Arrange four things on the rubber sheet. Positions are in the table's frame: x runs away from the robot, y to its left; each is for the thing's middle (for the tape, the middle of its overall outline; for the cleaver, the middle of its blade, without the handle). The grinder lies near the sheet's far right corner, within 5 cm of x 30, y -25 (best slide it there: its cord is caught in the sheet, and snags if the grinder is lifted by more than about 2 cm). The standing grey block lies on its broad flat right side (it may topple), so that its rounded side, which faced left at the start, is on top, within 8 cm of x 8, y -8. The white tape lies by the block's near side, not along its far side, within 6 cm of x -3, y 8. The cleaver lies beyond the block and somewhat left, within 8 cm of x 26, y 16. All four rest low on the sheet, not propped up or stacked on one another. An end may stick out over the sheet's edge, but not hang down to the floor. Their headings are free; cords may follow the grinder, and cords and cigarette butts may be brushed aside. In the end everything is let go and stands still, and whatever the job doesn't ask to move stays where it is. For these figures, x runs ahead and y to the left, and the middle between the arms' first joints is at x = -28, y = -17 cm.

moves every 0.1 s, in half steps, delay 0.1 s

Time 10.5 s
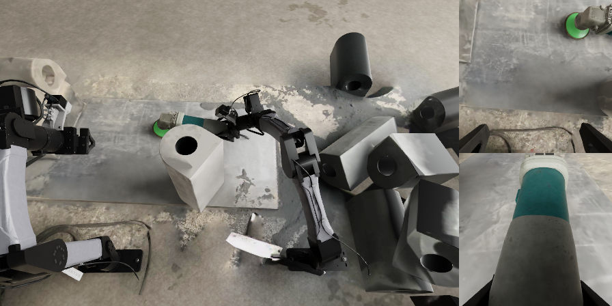C560 R489718403408540503503500600072 L396649345499589546600500502092

R650482544490518501490
R660482547488520499490
R666482551488522499490
R500500500500500500490
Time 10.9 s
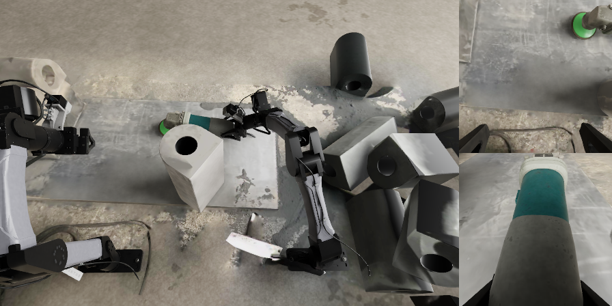C560 R495718405408539502503500600072 L396649345499589546600500502092

R500500500500500500490
hold
R508500506
R508498506
R514498507
R520496507
R528490507498504500490
R540486510
R551484515498506500490
R563480519498508500490
R579482524498510500490
R595482529498512500490
R610482534498514500490
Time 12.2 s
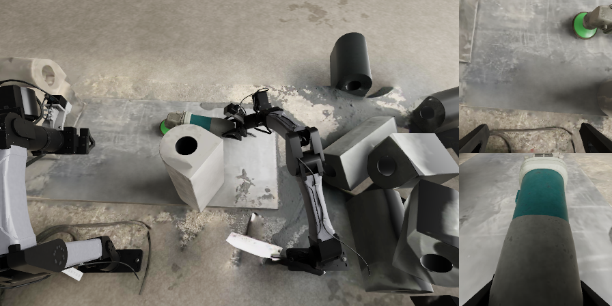C560 R496718405408539502502500600072 L396649345499589546600500502092

R628482539496516500490
R644482544494518500490
R654482548494520500490
R660480550494522500490
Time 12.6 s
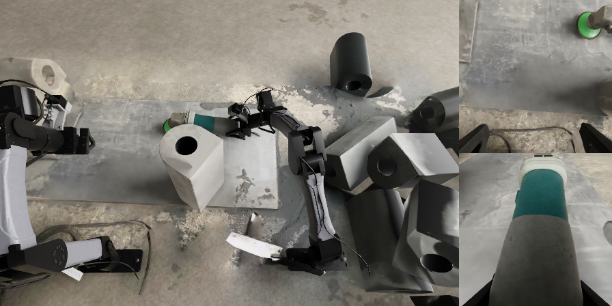C560 R501718406408539502502499600072 L396649345499589546600500502092

R500500500500500500490
R500500500500500500490
hold
R508500504
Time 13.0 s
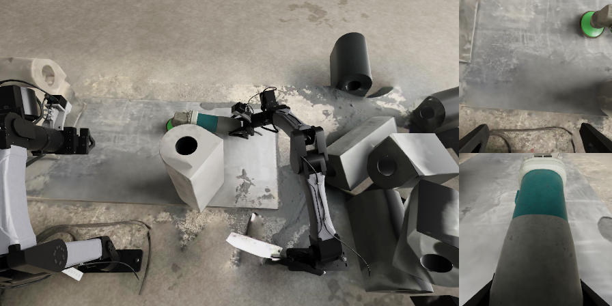C560 R503718407408538502502500600072 L396649345499589546600500502092

R512496503
R518494503
R528488507498504500490
R540482510498506500490
R551482515498508500490
R563480517498508500490
R577480522498510500490
R593480527498512500490
R609480530498514500490
R622480535496516500490
R638480539494520502490
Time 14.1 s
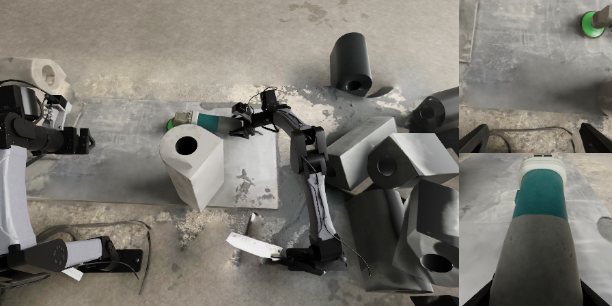C560 R504718407408539502501498600072 L396649345499589546600500502092

R648482544494522500490
R656480546494524500490
R660480549494526500490
R664480549496526500490
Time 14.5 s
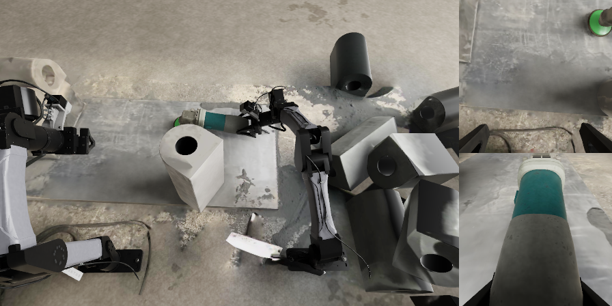C560 R512718410407538503503500600072 L396649345499589546600500502092

R664480551496528498490
R660478550498528498490
R658478548498528498490
R648476548500526498490
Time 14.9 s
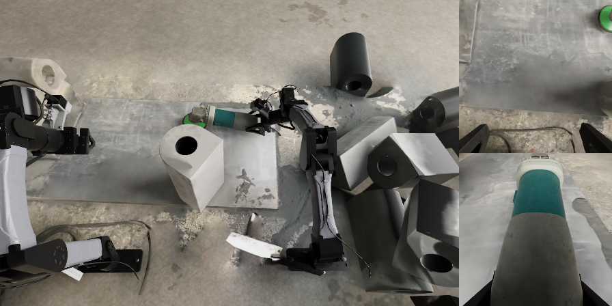C560 R522718413407537507507501600072 L396649345499589546600500502092

R640476547502526498490
R622476546504526496490
R608474546508526496490
R586478541508526496490
